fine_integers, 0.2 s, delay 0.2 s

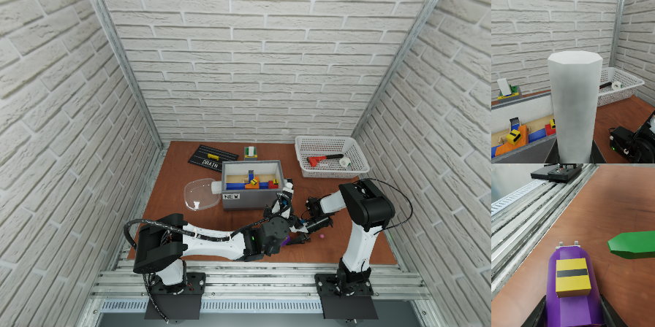R 168 -115 23, -31 87 -39, 94 33 0, 46. L 221 -76 270, 93 -36 -4, -36 -93 -2, 20. Camera -140 71 865, 65 -1 -76, 0 -100 2
16796,-11543,2311,-11957,-16834,-7831,4569,22147,-7592,26954,20704,-4093,19903,2009

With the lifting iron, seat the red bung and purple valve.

16798,-11538,2321,-11956,-16872,-7835,3928,22047,-7122,26004,20771,-3687,19973,636
